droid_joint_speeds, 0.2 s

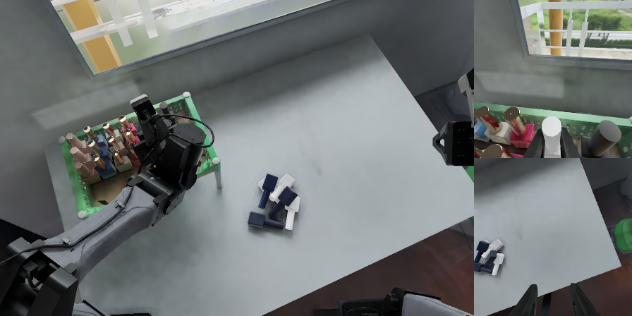R joints -14 78 100 -84 -7 -12, 283 -355 321, 48 2 -88, 0 -100 -2, 35. L joints -35 94 56 5 -59 -29, 415 200 201, 85 46 -27, 47 -88 -2, 17. Camera 31 23 878, 39 -2 -92, -5 -100 0

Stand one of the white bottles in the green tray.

[0.00, 0.00, 0.00, 0.00, 0.00, 0.00, 0.61, 0.01, 0.02, -0.03, 0.07, 0.01, 0.01, 0.99]
